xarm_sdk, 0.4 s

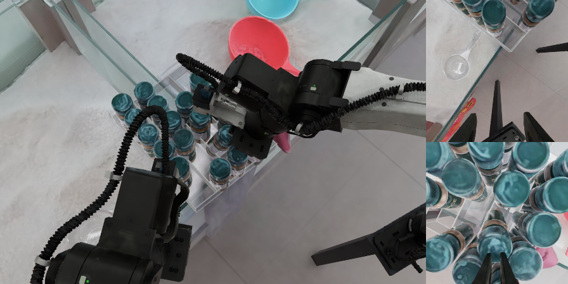R 310 -55 122, 30 26 -92, 67 -74 1, 10. L 197 141 189, 22 -17 -96, -61 -79 0, 51. Camera 101 103 771, 31 -16 -94, -47 -88 0
right.set_servo_cartesian([310.1, -54.7, 122.4, 179.3, -23.3, 42.3])
right.set_gripper_position(92)
left.set_servo_cartesian([197.3, 140.7, 188.7, -179.9, -16.3, -37.8])
left.set_gripper_position(464)

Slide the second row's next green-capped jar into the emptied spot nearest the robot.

right.set_servo_cartesian([319.4, -44.8, 124.3, 180.0, -27.2, 42.0])
right.set_gripper_position(83)
left.set_servo_cartesian([197.2, 140.9, 188.5, -179.9, -16.3, -37.8])
left.set_gripper_position(469)
